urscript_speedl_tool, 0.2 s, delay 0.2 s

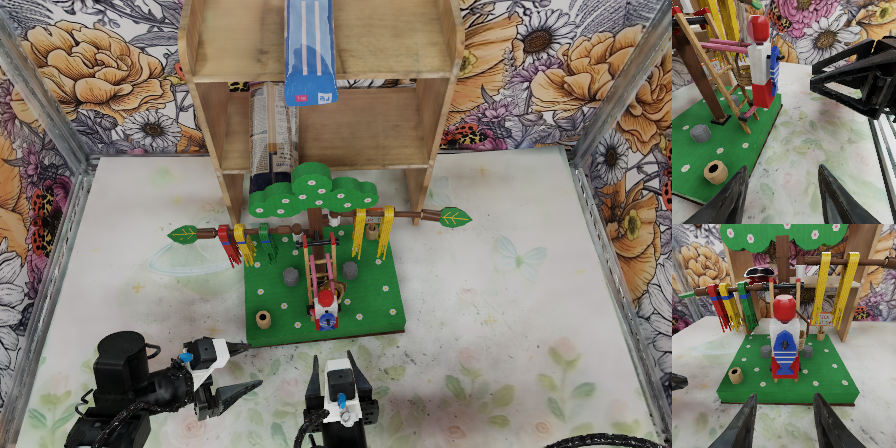R 1 747 222, -14 12 98, 99 1 14, 46. L -130 777 225, 90 24 35, 36 0 -93, 56. Camera 926, 1 85 53, 100 -1 0

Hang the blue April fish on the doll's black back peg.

speedl(in_tool([0.005, -0.001, 0.000, 0.00, 0.00, 0.00]), a=5) # right
rq_move(129) # right
speedl(in_tool([0.000, 0.000, 0.000, 0.00, 0.00, 0.00]), a=5) # left
rq_move(102) # left
